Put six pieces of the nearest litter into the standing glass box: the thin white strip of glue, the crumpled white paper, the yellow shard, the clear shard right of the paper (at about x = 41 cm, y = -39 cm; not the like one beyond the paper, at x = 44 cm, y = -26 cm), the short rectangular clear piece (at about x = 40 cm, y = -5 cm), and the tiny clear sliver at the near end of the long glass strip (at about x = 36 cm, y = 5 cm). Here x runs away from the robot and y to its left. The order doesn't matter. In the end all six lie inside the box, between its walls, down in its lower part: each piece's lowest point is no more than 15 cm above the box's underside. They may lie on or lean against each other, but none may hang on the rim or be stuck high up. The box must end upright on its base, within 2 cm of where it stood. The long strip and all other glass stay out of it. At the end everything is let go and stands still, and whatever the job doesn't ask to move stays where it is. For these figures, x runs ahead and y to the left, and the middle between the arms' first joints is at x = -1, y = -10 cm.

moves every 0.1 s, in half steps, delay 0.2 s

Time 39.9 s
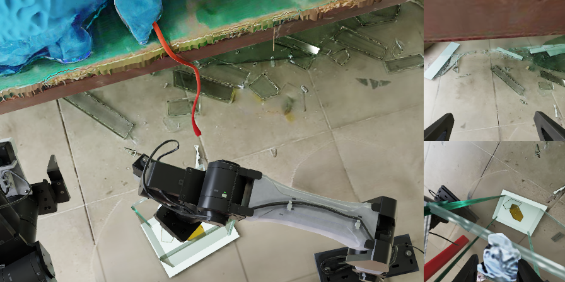C576 R483759280466594494561527575042 L421742302485557581598498519092

R502492498
hold
hold
hold
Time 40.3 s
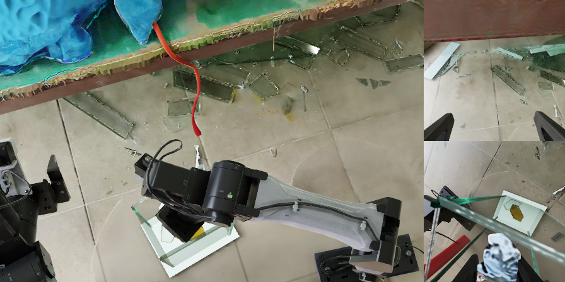C576 R484757280464593494560528575042 L421742302485557581598498519092

hold
R498502500500500500514
R498502500500500500514
R498502500500500500509
hold
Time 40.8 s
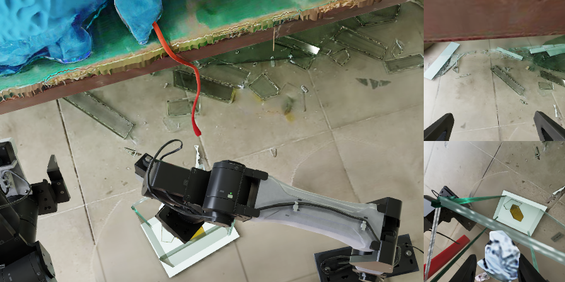C576 R484757280464593494560528575054 L421742302485557581598498519092

R502494500500500502500
R504486499501500506500
R505478497497500512500
R503472495492498519500
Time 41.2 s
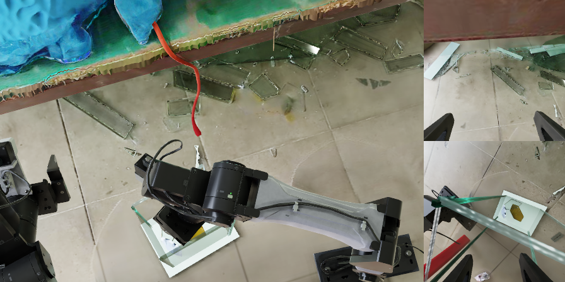C576 R484757280464593494560528575054 L421742302485557581598498519092

R500472492487498524500
R490474490482496527500
R485464493478494534500
R483450492477490540500
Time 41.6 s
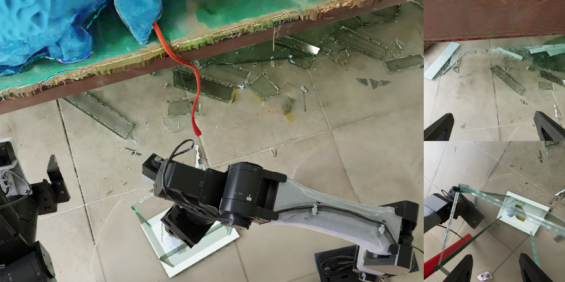C576 R486752278456590492557535575054 L421742302485557581598498519092

R496428501484488548500
R506410509491484553500
R530416533503484554500
R546430551512484552500
